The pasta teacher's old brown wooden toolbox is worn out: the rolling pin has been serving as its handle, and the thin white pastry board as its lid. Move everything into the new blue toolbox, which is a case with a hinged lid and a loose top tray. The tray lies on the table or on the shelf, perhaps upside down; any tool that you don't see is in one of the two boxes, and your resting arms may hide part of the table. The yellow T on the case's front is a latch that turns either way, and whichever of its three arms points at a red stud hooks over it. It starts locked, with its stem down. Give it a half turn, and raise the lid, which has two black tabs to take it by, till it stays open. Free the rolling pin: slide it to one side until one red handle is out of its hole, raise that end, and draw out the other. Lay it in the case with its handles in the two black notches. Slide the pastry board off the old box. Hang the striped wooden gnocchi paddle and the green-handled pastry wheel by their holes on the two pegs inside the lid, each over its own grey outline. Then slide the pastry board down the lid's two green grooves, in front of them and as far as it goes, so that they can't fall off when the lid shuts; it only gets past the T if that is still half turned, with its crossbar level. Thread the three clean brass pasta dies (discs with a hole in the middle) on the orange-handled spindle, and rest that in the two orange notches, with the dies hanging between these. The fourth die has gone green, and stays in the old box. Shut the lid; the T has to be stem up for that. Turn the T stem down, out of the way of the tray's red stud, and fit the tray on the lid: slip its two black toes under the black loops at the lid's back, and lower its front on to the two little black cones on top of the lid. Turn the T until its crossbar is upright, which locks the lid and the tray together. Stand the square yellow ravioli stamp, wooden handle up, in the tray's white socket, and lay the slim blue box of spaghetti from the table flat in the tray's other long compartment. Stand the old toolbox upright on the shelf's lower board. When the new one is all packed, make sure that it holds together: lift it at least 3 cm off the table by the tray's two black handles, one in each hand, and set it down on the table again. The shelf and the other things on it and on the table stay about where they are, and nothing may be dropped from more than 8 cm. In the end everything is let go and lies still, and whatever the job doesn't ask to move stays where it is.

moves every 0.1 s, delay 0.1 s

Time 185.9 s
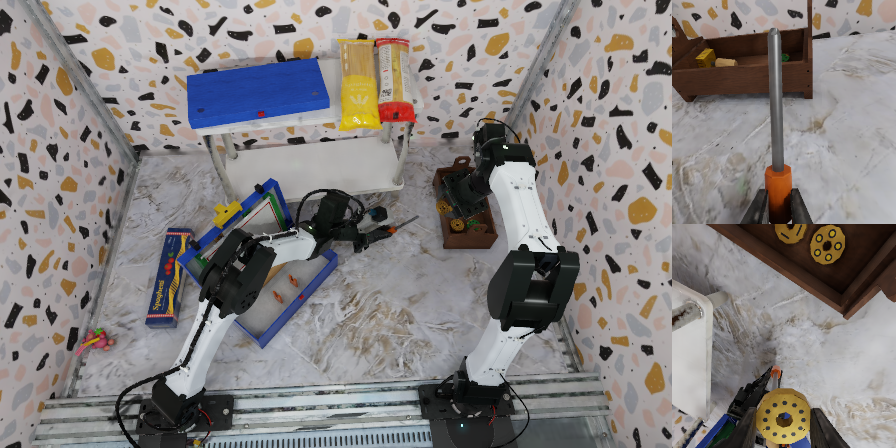C557 R563692384470593521542532415036 L538721387593533517513513402015

R482491498505501508490 L510483500507505494490
R484492499505501507490 L509483500506504494490
R487490499505501506490 L508484500506504495490
R489488499505501506490 L507486500505504495490
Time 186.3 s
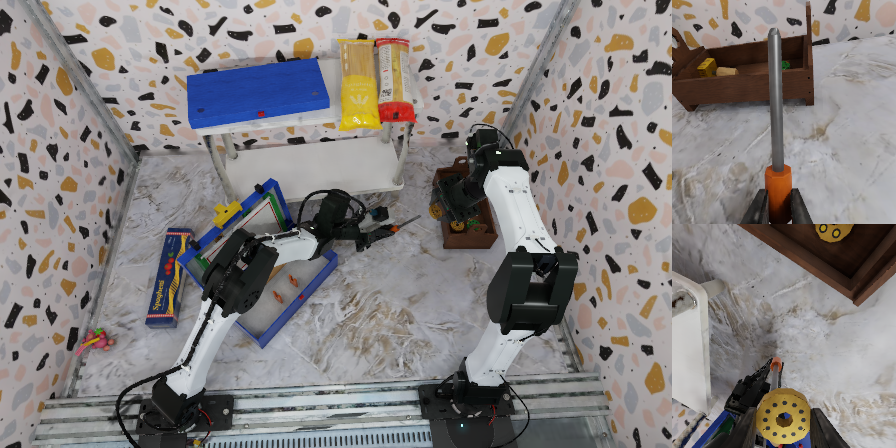C557 R561694384468593520542533415036 L539720387594531516512515402015

R489488499505501505490 L506489500505503496490
R488490497504501505490 L504493500503502497490
R487492496503501505490 L502497499
R489490496503501505490
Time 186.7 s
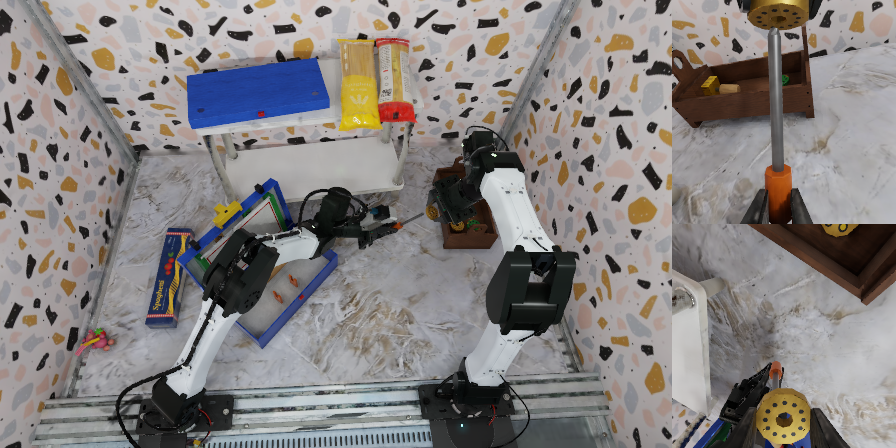C557 R559696385468592521542533415036 L541717387595526515510518402015

R492487497504501505490
R494485497504501505490
R494485497504501505490
R494485496504501505490
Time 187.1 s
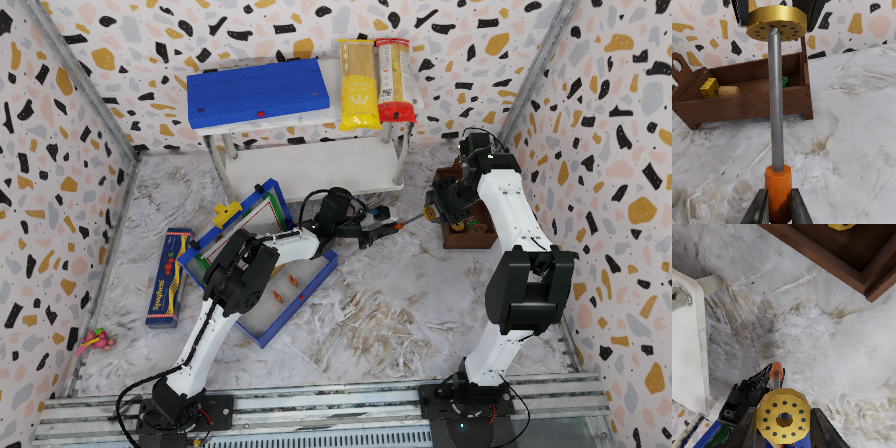C557 R558697385467592521542533415036 L541717387595526514510519402015

R494485496504501505490
R495486497503501504490
R496491499502501503490
R498497500
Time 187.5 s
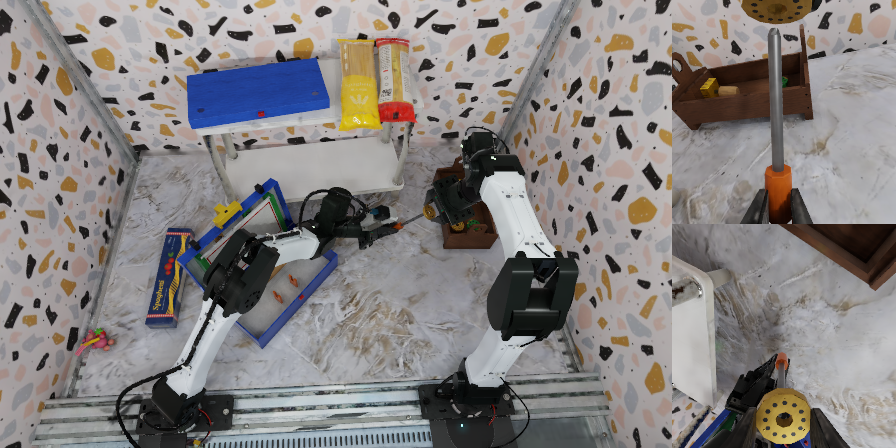C557 R557693384465591524540537416036 L541717387595526514510519402015

hold
hold
hold
hold
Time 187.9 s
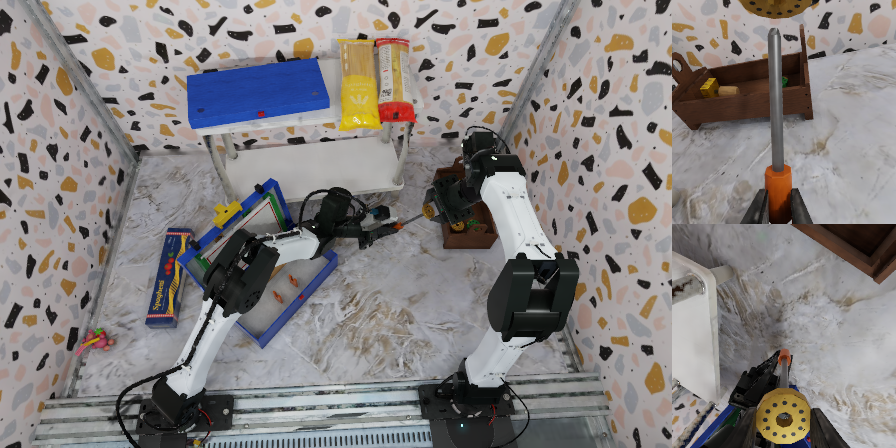C557 R556693384464590524539538416036 L541717387595526514510519402015

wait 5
R499504502498500499490
R498507503497500499490
R496510505
R494512506
R493514507
R493514507
R494516506
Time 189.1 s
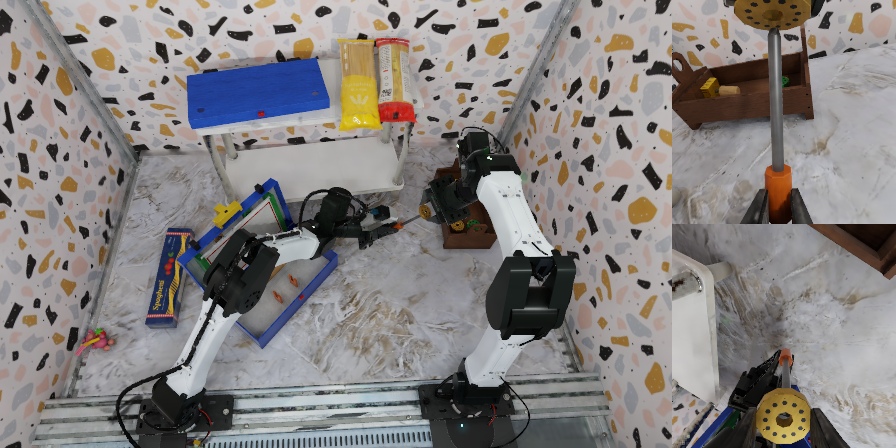C557 R554694385463590523539538416036 L541717387595526515510519402015

R494520504
R495522503
R493522502
R491522502 L500496500
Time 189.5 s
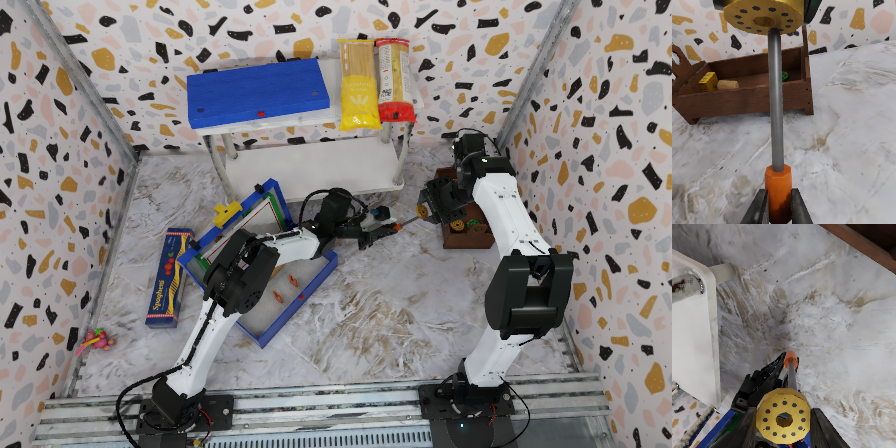C557 R553696386464590524538538416036 L540718387595528515510517402015

R489522502 L501494500502501498490
R487523501497499500490 L501491499503502498490
R487523500496499501490 L502490498503502497490
R487522498496498501490 L504488497503502497490
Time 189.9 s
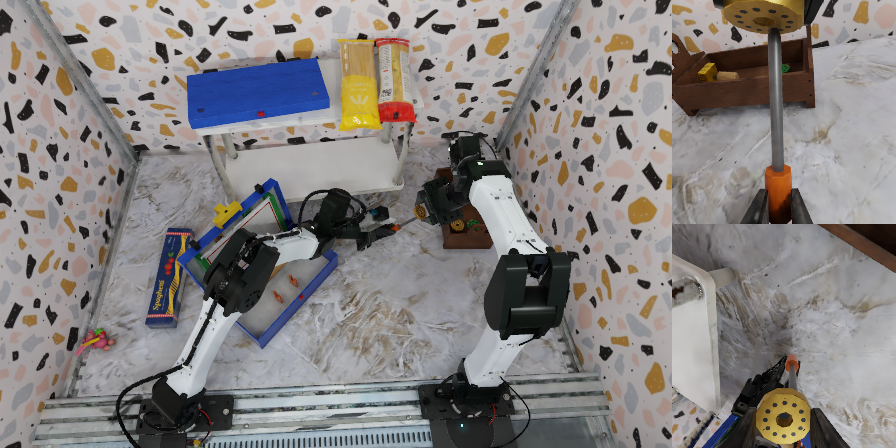C557 R553698387465590526538539416036 L539721388594530516511515402015

R487522497495498501490 L505485497504502496490
R486523496495497501490 L506484498504503496490
R485523495494497501490 L506483497504503496490
R485522495494497501490 L507482497505503495490
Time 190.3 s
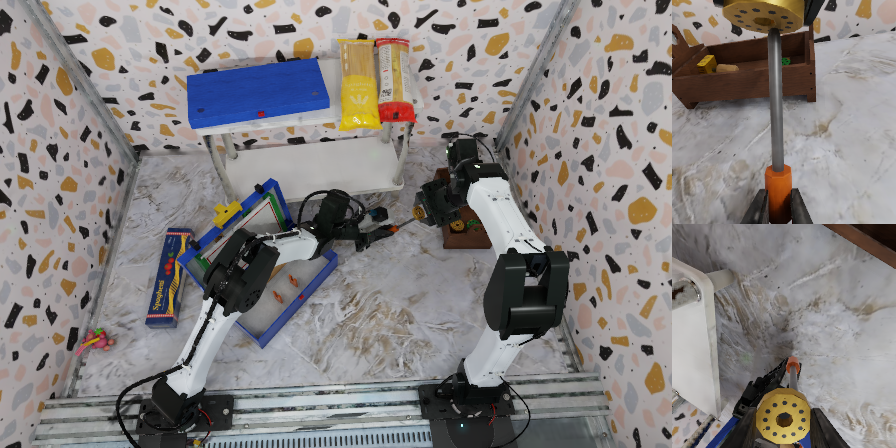C557 R552700387466590527537540416036 L538722388594532516512514402015

R486520494494497501490 L507482497505503495490
R486520494494497501490 L507482497505503495490
R486520494494496501490 L507482496505503495490
R486520494494496501490 L507481496505504495490
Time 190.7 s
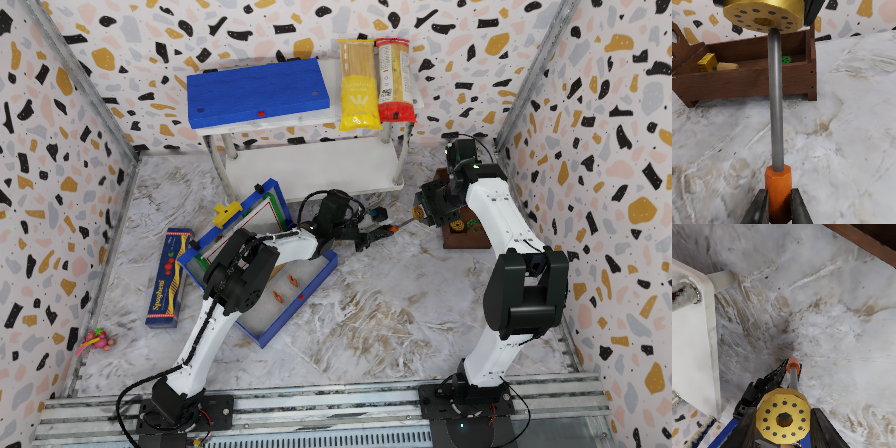C557 R552700387466590527537540416036 L538722388593532516512514402015

R486520494494496501490 L507482497505503495490
R486520494494496501490 L507482496505503495490
R486520494494496501490 L507482496505503495490
R490515490493496502490 L507482497505503495490
R494509487493495502490 L507482497505503495490
R497505486493495502490 L507482497505503495490
R499502486493496502490 L507482496505503495490
R501500487493496502490 L506484496504503496490
R501500488493496501490 L503488498502503497490
R502500490494496501490 L501491499
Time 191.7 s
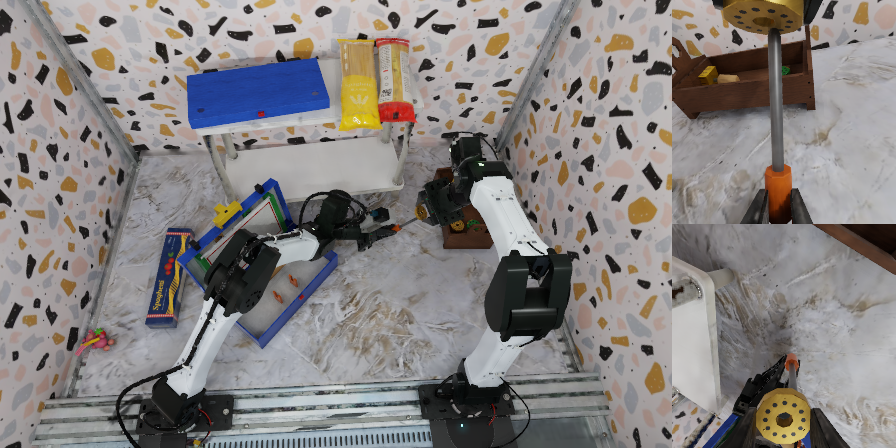C557 R553697386465590526537539416036 L540720388595528516511518402015

R504499492494497500490 L500494501
R505498493495497500490 L499497502
R506497494496497500490 L498499504499498502490
R506497496497497500490 L496504505498497503490
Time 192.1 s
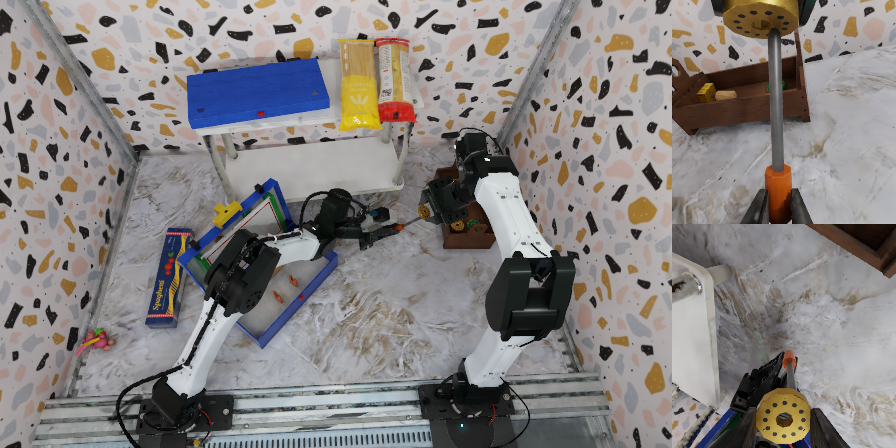C557 R555693384465591524538537415036 L542716386596523512507521402015

R507496497497497500490 L495507505497496504490
R504498500499498500490 L494510506496496505490
R502500502 L493514506496495505490
R500506500500498500490 L493519506495495506490
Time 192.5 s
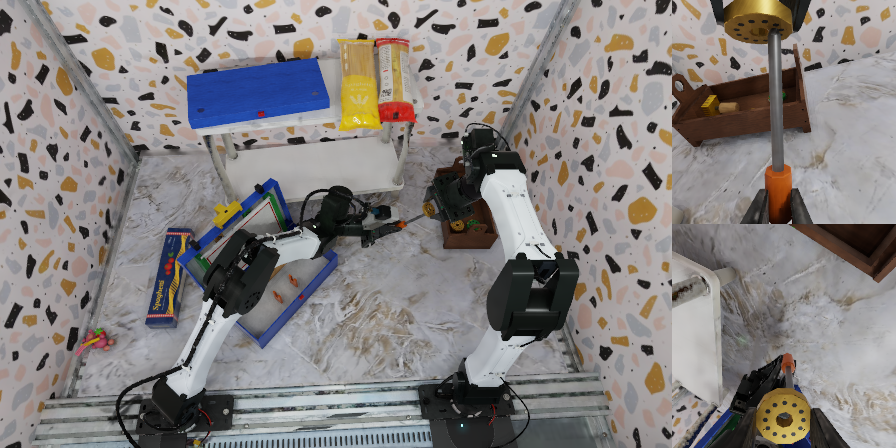C557 R556691384465590524538537415036 L542713386597522512507522403015

R499507498 L493519505495496505490
R499507498 L493519505495496505490
R499504497 L494517504496497504490
R499501498 L495514504497497503490
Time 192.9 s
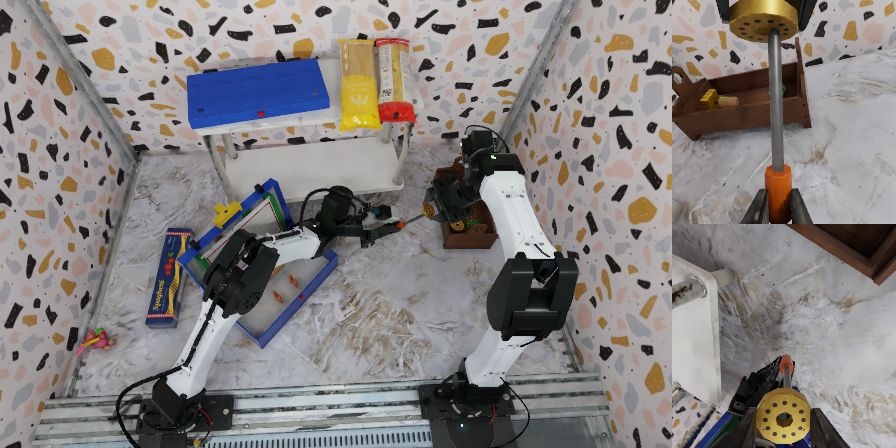C557 R556693384465590524538537415036 L542714387596524513508521403015

L496513502497498502490
L496512500497499502490
L497511499
L498511498
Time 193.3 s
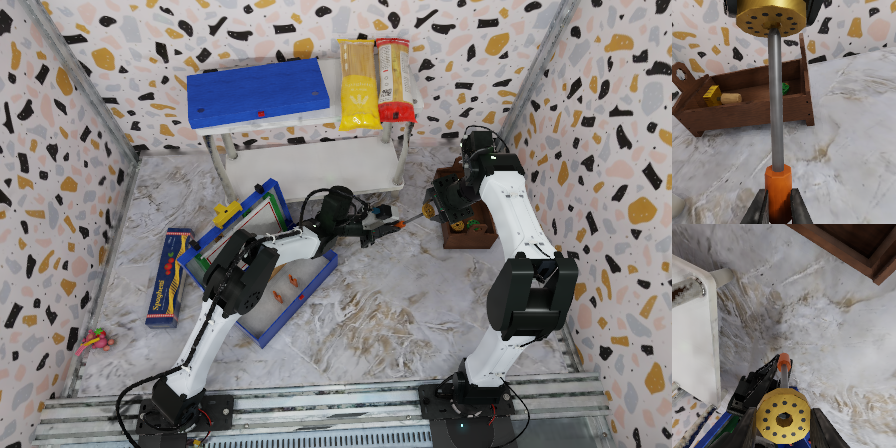C557 R556693384465590524538537416036 L542715387596525515509521403015

L498510499
L498509499
L498507500
L499506500
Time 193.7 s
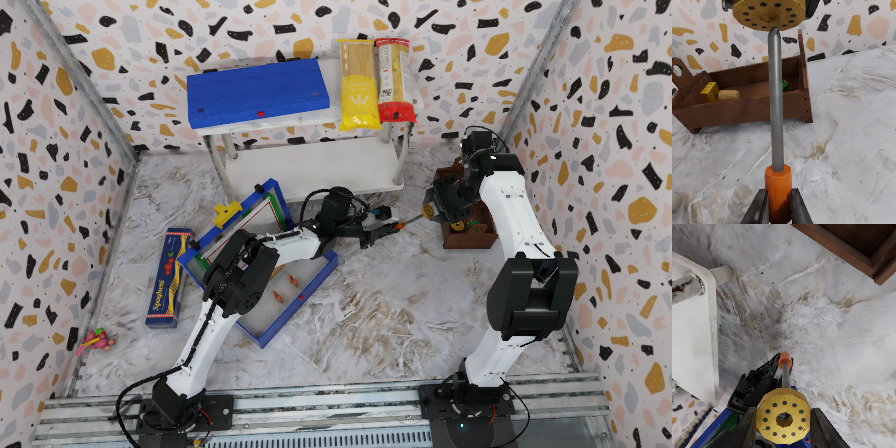C557 R556693384464590523540537416036 L541716387596526514509520402015

L499505500
L500505500
L500505499
L500504499
L500504499
L500504499
L500504499
L500503499
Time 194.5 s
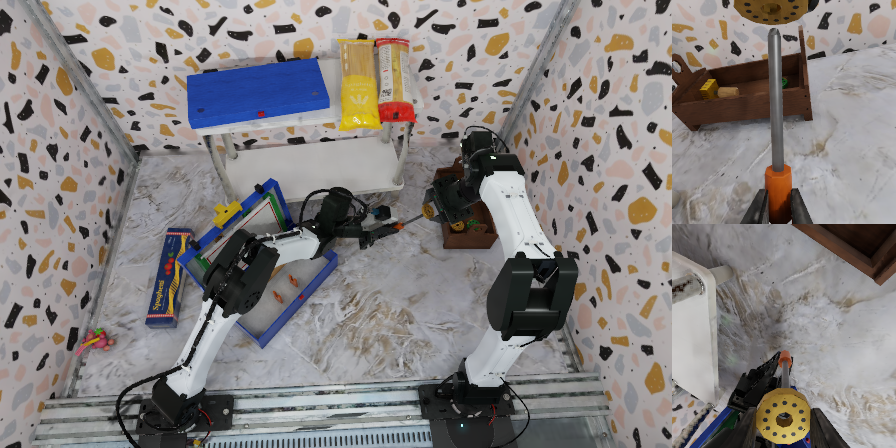C557 R556693384464590523540537416036 L541717387595527514509519402015

L500500500
L501498500
L501498500
L501498500
L501498500
L501498500
R499503501500501501490 L501498500
R498506501500502502490 L501498500
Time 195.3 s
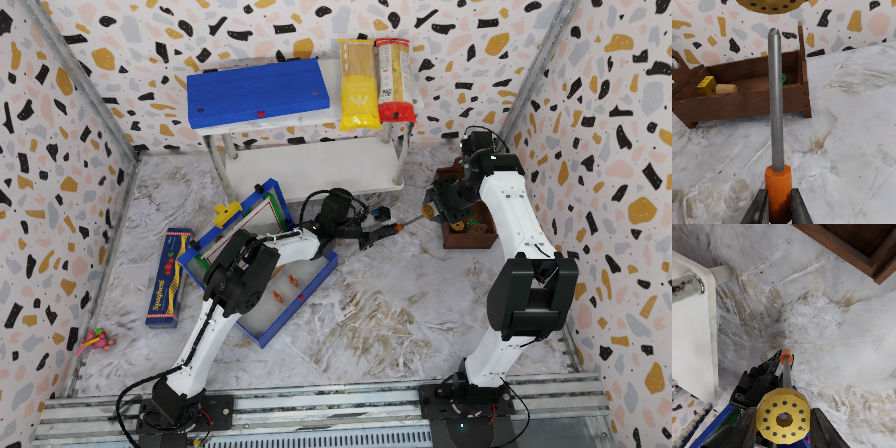C557 R556693383464590523540537416036 L541718387595527514509518402015

R497507502500502502490 L501498500
R498503505501502502490 L501498500
R499499506
R499498506
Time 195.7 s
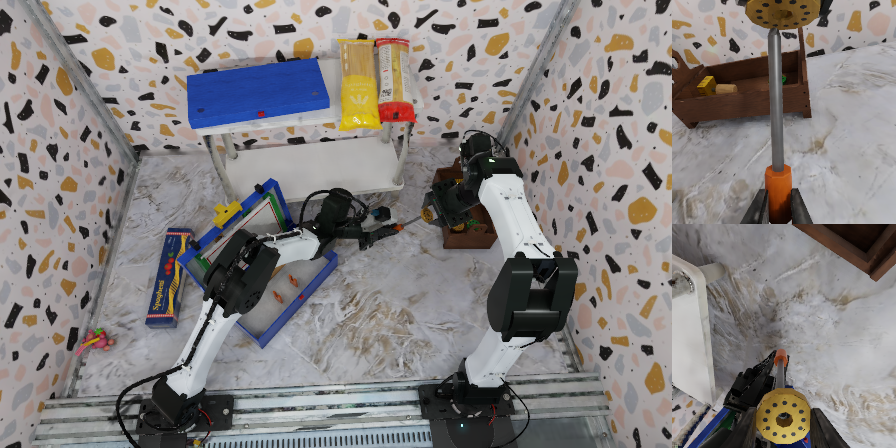C557 R556695383463590522539536416036 L541717387595527514509518402015

R499499505
R499499505
R500499504
R500500503
